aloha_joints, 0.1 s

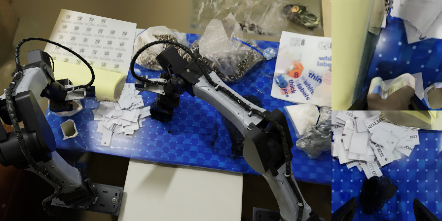R joints 48 139 123 -54 -17 -39, 336 134 70, 0 45 -90, 100 0 0, 83. L joints 27 103 63 -46 7 102, 294 438 33, 11 -9 -99, -96 -26 -8, 52. Camera -15 56 900, 35 6 -93, 14 -99 -1
[0.480, 1.802, 1.095, -0.807, 0.130, 1.781, 0.56, 0.839, 2.432, 2.154, -0.934, -0.300, -0.687, 0.89]

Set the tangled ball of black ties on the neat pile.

[0.483, 1.823, 1.086, -0.867, 0.134, 1.793, 0.12, 0.835, 2.447, 2.152, -0.942, -0.288, -0.686, 0.90]
